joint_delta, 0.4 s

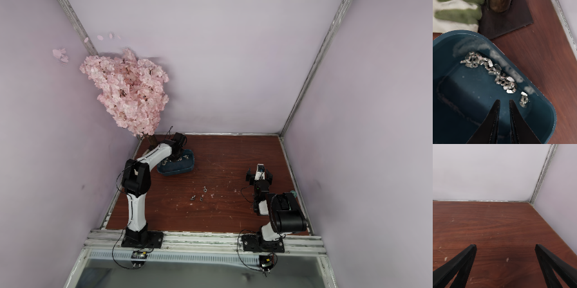R joints 3 89 11 68 10 -1, 363 -318 111, 97 -13 -22, -12 -99 7, 93. L joints -17 123 100 -49 -21 -74, 478 217 82, 37 24 -90, 82 -53 19, 17. Camera -101 -86 930, 63 3 -77, 3 -100 -1

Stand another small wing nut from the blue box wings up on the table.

L513507483538485493499
